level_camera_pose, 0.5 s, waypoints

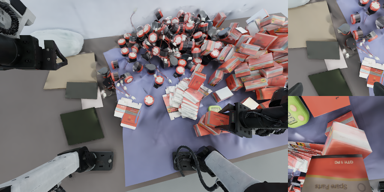R 300 437 91, -33 93 14, -32 3 -95, 52. L -277 244 220, 0 87 50, 100 0 0, 94. Camera 561, 0 91 41, 100 0 0
R575609273467593514468503405052 L431561305500587550600500500094

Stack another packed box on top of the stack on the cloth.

R575610271467594511466500406048
